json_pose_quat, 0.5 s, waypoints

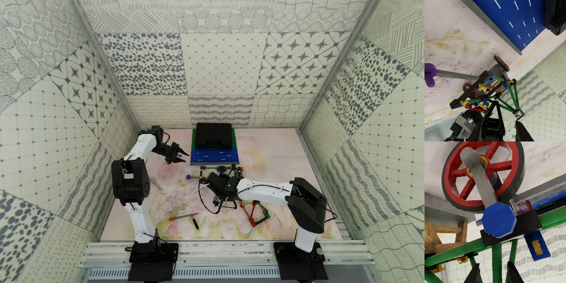R 302 -18 105, 72 -11 -69, 40 88 28, 25. L 395 194 157, 5 -77 -64, 72 -42 56, 31. Camera -99 53 877, 64 0 -77, -1 -100 -1
{"right": {"position": [0.302, -0.018, 0.105], "rotation": [0.393, 0.245, 0.885, 0.049], "gripper": 0.025}, "left": {"position": [0.395, 0.194, 0.157], "rotation": [0.398, 0.830, 0.362, -0.146], "gripper": 0.031}}

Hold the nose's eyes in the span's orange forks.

{"left": {"position": [0.393, 0.383, 0.082], "rotation": [0.065, 0.896, 0.421, -0.127], "gripper": 0.036}}
